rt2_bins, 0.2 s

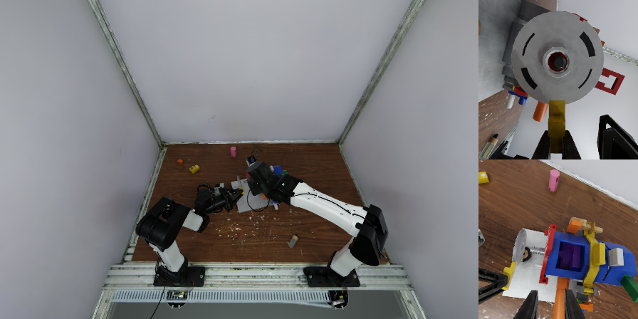R 331 -12 222, 71 17 -68, 38 -91 17, 26. L 315 59 134, 49 -87 -10, 33 8 94, 13. Camera -130 49 910, 64 2 -77, 0 -100 -2

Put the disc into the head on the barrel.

0 128 128 128 128 128 129 185 129 124 128 128 128 126 254
